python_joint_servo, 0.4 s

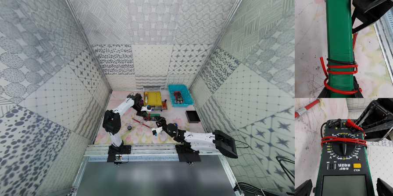R joints 64 64 17 31 23 -84, 212 -34 158, 75 61 -26, 21 15 97, 92. L joints -25 103 87 -72 40 75, 262 69 159, -28 -60 -75, -96 22 18, 28. Camera -113 57 887, 63 -1 -77, -1 -100 0
right.servo_j([1.111, 1.113, 0.300, 0.548, 0.406, -1.458])
right.gripper.move(0.092)
left.servo_j([-0.429, 1.801, 1.513, -1.264, 0.702, 1.303])
left.gripper.move(0.028)

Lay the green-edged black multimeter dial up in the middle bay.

right.servo_j([1.103, 1.111, 0.299, 0.553, 0.378, -1.467])
right.gripper.move(0.093)
left.servo_j([-0.429, 1.801, 1.513, -1.261, 0.702, 1.303])
left.gripper.move(0.000)
